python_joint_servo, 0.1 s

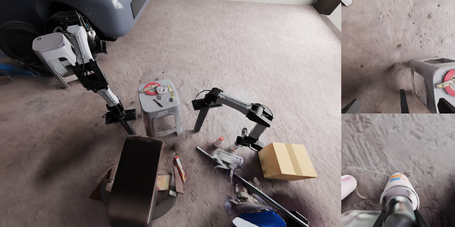R joints -136 176 96 -13 -15 -107, -243 -605 -313, 21 -17 -96, -50 -87 4, 33. L joints 13 77 98 -83 6 11, 278 354 318, 47 0 -88, 0 -100 0, 94. Camera -519 50 820, 51 -9 -86, -18 -98 -1
right.servo_j([-2.378, 3.067, 1.684, -0.228, -0.268, -1.874])
right.gripper.move(0.033)
left.servo_j([0.221, 1.345, 1.705, -1.454, 0.103, 0.190])
left.gripper.move(0.094)

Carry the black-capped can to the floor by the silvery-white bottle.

right.servo_j([-2.381, 3.094, 1.674, -0.255, -0.318, -1.884])
right.gripper.move(0.000)
